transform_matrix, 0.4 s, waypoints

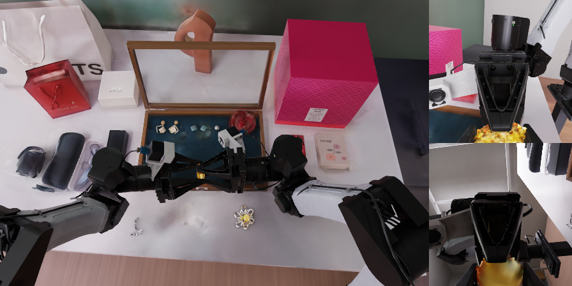R 290 -5 178, 0 100 0, -11 0 -99, 42. L 291 5 181, 4 -100 -1, -99 -4 10, 43. Camera 24 -13 807, 48 -3 -88, -7 -100 0
right matrix: 0.994 -0.113 -0.003 0.290 0.002 -0.005 1.000 -0.005 -0.113 -0.994 -0.004 0.178; gripper: 0.042
left matrix: 0.104 -0.994 0.037 0.291 -0.009 -0.038 -0.999 0.005 0.995 0.103 -0.012 0.181; gripper: 0.043

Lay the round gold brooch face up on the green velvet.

right matrix: 0.993 -0.114 -0.003 0.290 0.002 -0.005 1.000 -0.006 -0.114 -0.993 -0.005 0.178; gripper: 0.060
left gripper: 0.037
